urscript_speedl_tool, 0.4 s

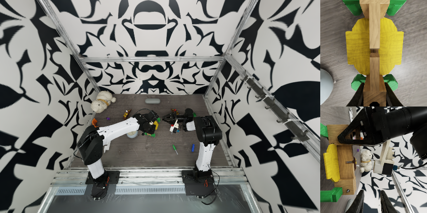R 34 654 411, -100 0 1, 0 -100 1, 24. L -74 717 344, 10 96 25, 96 -3 -29, 26. Camera 801, 0 78 63, 100 -1 0

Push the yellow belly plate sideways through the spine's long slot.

speedl(in_tool([-0.001, 0.002, 0.000, 0.00, 0.00, 0.00]), a=5) # right
rq_move(185) # right
speedl(in_tool([-0.008, -0.001, 0.026, 0.00, 0.00, 0.01]), a=5) # left
rq_move(255) # left
